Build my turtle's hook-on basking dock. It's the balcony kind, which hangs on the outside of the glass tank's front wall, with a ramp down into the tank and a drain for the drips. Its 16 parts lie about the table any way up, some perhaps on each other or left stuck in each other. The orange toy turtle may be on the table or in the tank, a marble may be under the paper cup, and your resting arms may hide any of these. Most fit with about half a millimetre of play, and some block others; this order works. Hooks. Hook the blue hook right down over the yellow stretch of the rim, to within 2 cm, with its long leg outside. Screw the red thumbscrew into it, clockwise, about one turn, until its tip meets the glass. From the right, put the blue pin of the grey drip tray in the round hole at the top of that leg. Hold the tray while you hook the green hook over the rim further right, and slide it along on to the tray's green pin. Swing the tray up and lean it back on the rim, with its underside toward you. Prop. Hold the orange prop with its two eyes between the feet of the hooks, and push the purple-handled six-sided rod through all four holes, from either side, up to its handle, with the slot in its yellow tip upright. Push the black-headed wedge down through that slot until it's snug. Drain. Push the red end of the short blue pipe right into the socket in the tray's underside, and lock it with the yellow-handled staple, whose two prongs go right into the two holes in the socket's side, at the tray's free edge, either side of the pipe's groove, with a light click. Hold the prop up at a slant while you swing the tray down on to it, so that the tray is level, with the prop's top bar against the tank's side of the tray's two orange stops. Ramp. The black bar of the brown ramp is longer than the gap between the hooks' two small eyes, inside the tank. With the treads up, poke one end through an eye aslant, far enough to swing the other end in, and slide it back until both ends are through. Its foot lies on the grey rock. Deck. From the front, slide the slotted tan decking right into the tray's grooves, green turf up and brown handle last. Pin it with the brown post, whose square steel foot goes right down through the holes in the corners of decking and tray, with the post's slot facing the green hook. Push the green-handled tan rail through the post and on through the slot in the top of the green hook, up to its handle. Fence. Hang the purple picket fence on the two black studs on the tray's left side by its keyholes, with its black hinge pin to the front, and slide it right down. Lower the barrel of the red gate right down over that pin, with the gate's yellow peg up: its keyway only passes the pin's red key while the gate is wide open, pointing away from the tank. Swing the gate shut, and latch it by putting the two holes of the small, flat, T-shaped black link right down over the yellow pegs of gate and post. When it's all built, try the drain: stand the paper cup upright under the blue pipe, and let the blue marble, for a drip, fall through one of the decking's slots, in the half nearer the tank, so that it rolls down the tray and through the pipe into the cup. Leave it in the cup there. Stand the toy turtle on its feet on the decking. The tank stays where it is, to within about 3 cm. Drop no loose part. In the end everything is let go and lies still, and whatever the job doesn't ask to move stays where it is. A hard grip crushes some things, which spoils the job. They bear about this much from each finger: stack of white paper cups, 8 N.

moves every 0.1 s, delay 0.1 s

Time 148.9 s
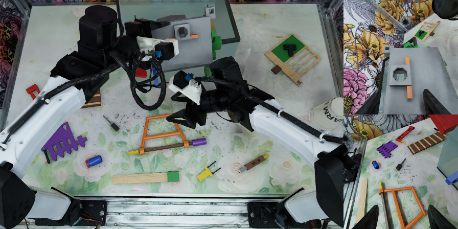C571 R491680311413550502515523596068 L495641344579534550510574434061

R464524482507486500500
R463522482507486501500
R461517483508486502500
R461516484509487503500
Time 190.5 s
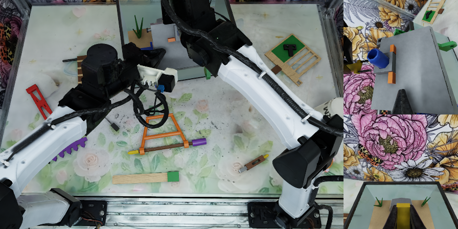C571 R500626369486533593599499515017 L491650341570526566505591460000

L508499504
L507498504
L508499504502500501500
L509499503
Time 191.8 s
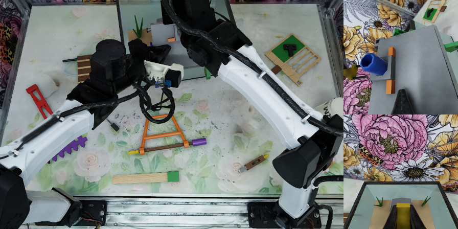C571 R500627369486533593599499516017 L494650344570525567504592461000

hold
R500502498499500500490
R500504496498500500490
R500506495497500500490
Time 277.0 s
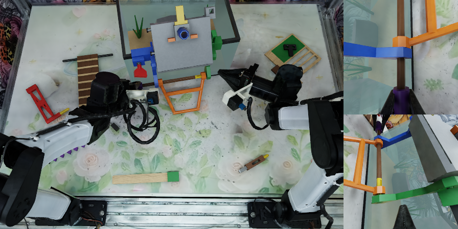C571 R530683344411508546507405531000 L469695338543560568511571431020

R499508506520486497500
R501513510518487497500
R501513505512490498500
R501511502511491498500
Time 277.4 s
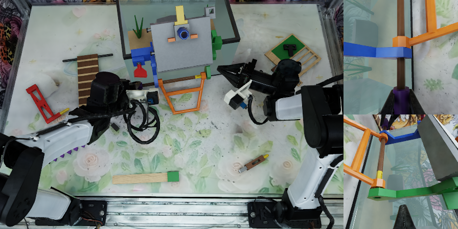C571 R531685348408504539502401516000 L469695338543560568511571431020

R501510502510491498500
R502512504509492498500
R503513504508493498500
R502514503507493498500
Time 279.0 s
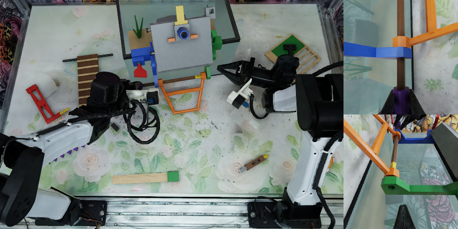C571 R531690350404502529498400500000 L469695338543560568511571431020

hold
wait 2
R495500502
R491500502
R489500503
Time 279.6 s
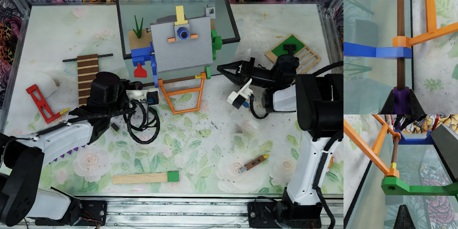C571 R531690351404502528498400500000 L469695338543560568511571431020

R488500502
R488500503
R488500504500501499500
R489501504
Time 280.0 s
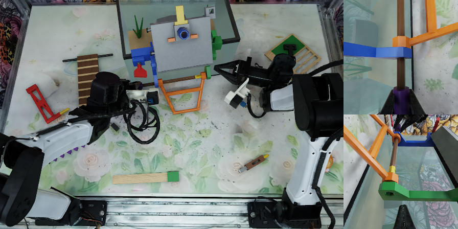C571 R528689351404502527498400498000 L469695338543560568511571431020

R490502504
R493502503
R496502503
R497502503498502500500
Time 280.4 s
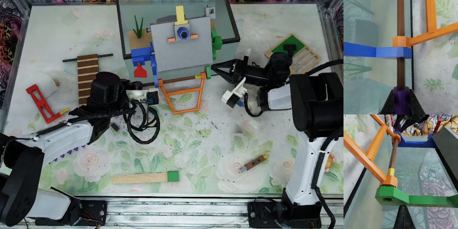C571 R526689351404502527497400497000 L469695338543560568511571431020

R497502502
R497502502
R498501502
R498501501
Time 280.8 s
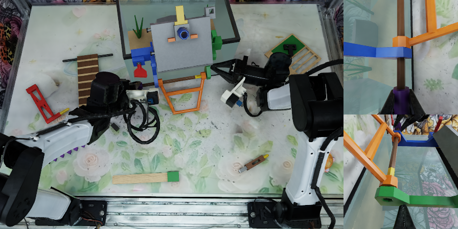C571 R526690352404502528497400498000 L469695338543560568511571431020

hold
hold
hold
hold
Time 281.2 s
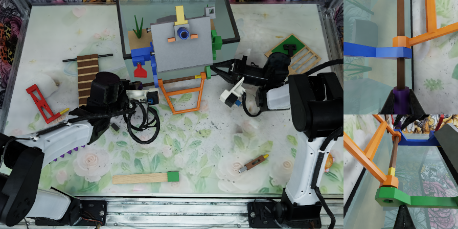C571 R526690352404502528497400499000 L469695338543560568511571431020

hold
L503500501
L506500501499500500490
L508500502
L510500503498500499490
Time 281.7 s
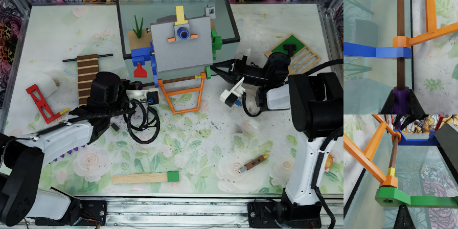C571 R526690352404502528497400499000 L470695338543560568510571430020

L511501503
L511501503
L508501502
L506501501
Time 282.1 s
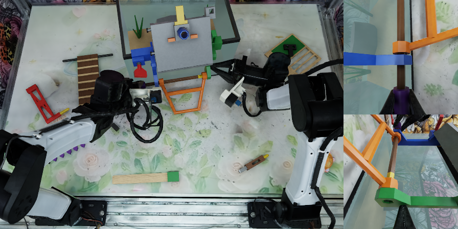C571 R526690352404502528497400499000 L472695339543561567511570430020

L504501501
L504501501
L504501501
L504501501
L503501501
L502501501
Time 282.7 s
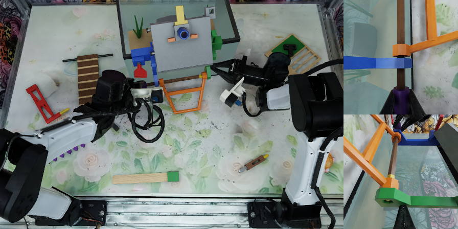C571 R526690352404502528497400499000 L473695339543560567511570430020

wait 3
L502501501
L506500501
L508500502
L509500502
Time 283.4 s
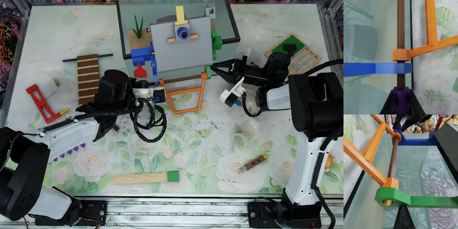C571 R526690352404502528497400499000 L475695339544560567511570430020

L506501501
L505501501
L505501501
L505500501
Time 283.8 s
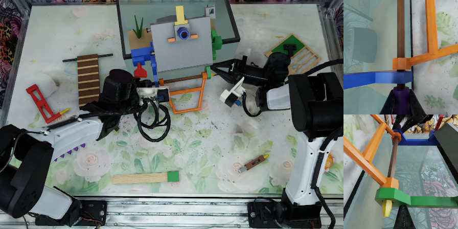C571 R526690352404502528497400499000 L477695340543560567511570430020

L506501501501500500490
L507501501
L506500501
L503501501
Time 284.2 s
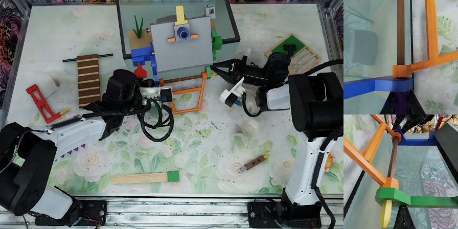C571 R526690352404502528497400499000 L479695340543560568511571430020

L502501500
L502501500
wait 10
L502501500500500500514
L502501500500500500512
L501501500500500500511
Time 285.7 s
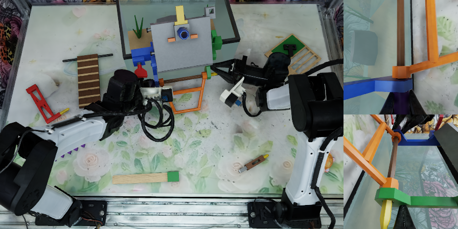C571 R526690352404502528497400499000 L479697340542561567510570430031

L502493502
L502493501
L502493501
L502493501
L502493501
L499490497
L497486493
R508500498 L493482488
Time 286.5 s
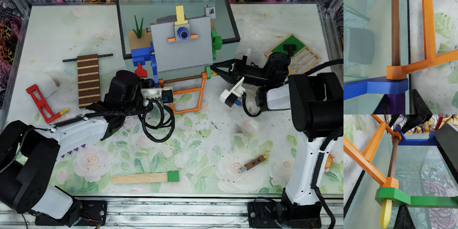C571 R526690352404502528497400499000 L478697339541562567510570429031

R514500497 L492480485
R518500497 L492481486
R517500496 L494485491
R515499496 L497489497
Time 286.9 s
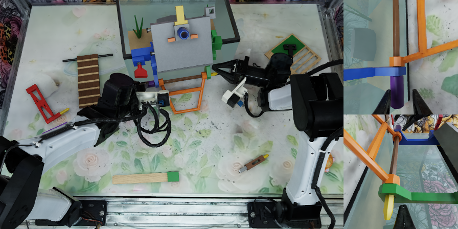C571 R529690352404503529497400500000 L476692334541562566509570429031

R512498495 L499492500502500498500
R512497495 L501492502503500498500
R513497495 L501491503504500497500
R513496495 L501490504504500497500
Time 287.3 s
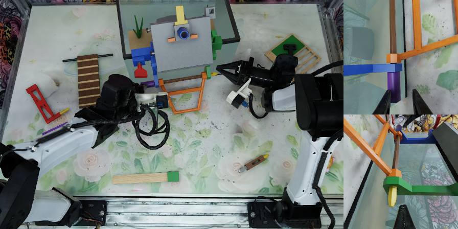C571 R532691351404503529498400501000 L475693333541564565509568428031

R513495495 L501490504504500497500
R510495496 L502489505505500497500
R507494496 L502490504504500497500
R505494497503500499500 L502493504503500498500
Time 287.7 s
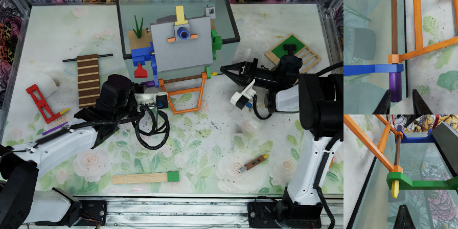C571 R534691350404503529498400502000 L476691333542562566510570429031

R504494497 L501496502
R504493498 L500498502
R504492498
R503493499
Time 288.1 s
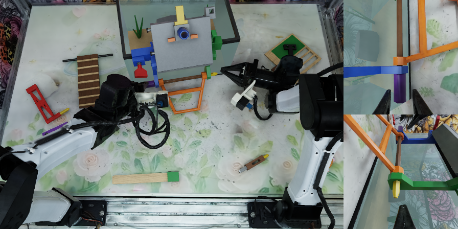C571 R535691350404503529497400500000 L476690334543560567510571430031

R502496499
hold
hold
hold
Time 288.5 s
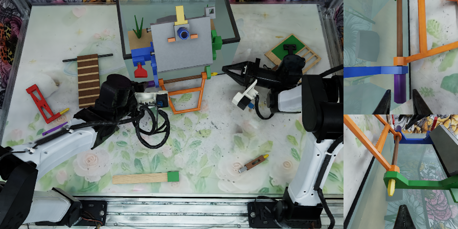C571 R535690349404503529497400499000 L476690334543560567510571430031

hold
hold
L495503494497501507506
L489505487494503513506
L484506482491505519510
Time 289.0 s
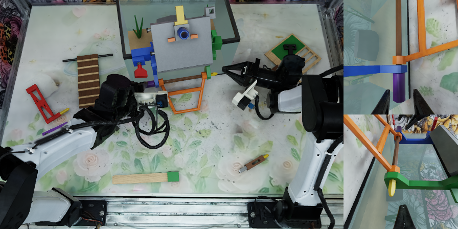C571 R535690349404503529497400499000 L475692332542563565508569428037

L482505480491506523507
L480509479489507525511
L477513476488507526508
L476515474487508527510
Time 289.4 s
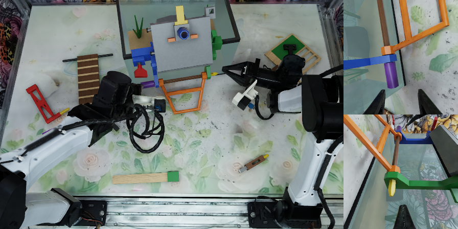C571 R535690349404503529497400499000 L470691328533575558491563423050

L476513473487509527507
L477511473487510526506
L477510473487511526500
L477511473486512526500
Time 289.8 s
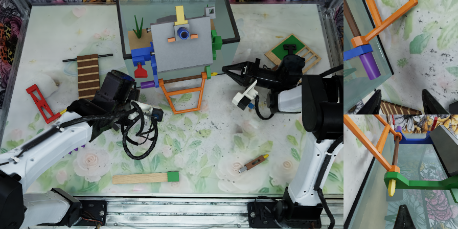C571 R535690349404503529497400499000 L465693323520586548473552419059

L476512472485512526500
L476513472484513526500
L475515471483513526500
L480512477487510520500
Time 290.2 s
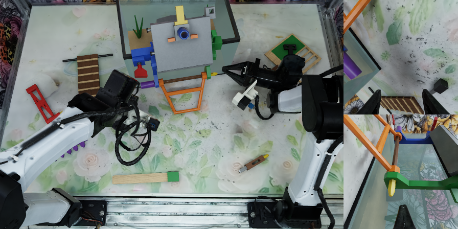C571 R535690349404503529497400499000 L460695317506593537456536418059

L481510479488510518500
L482508480488510517500
L483507481488510517500
L487506485490508514500
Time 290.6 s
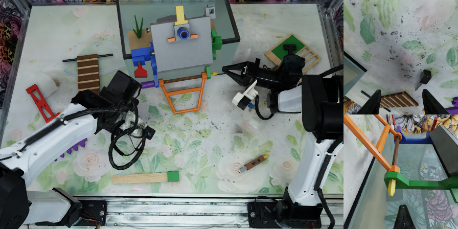C571 R535690349404503529497400499000 L456696314498596529446523419059

L487506485491507513500
L487505486491507513500
L487505485491507513500
L487505485491508513500
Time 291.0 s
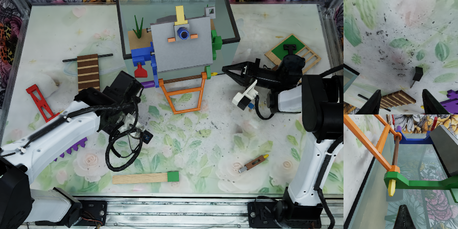C571 R535690349404503529497400499000 L455697312492597525441515421059

L487505485491508513500
L488504487492507511500
L490503490493505509500
L492502491494504508500
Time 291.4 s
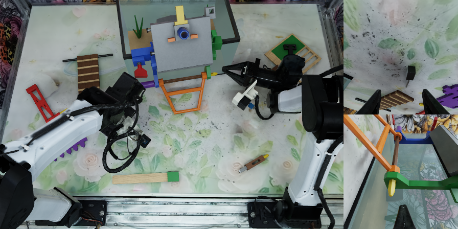C571 R535690349404503529497400499000 L453698310488597522437509423059

L493502492495503507500
L493502492495503507500
L493502492495503507500
L494502493496502506500
